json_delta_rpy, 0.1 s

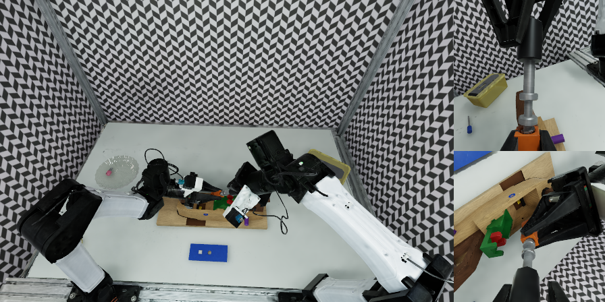R 232 -69 254, 29 52 -80, 33 73 59, 31. L 255 -16 187, -7 -100 -4, -95 7 -30, 18. Camera -110 -51 817, 65 2 -76, 4 -100 1

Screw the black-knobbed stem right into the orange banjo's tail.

{"right": {"position": {"x": -2.2, "y": 0.8, "z": -0.6}, "grip": 0.28}, "left": {"grip": 0.00}}
